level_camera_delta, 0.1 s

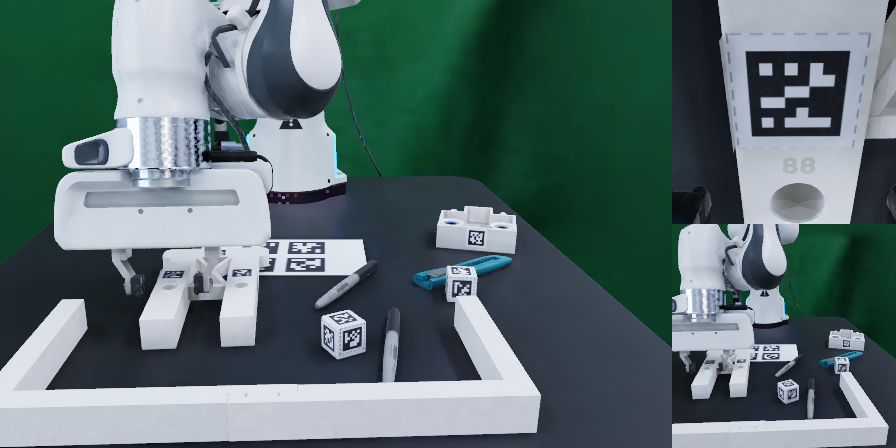R -162 241 575, 2 98 -20, 100 0 9, 50. Camera 279, 0 30 95, 100 -1 0

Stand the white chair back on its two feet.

R500515494500499500501
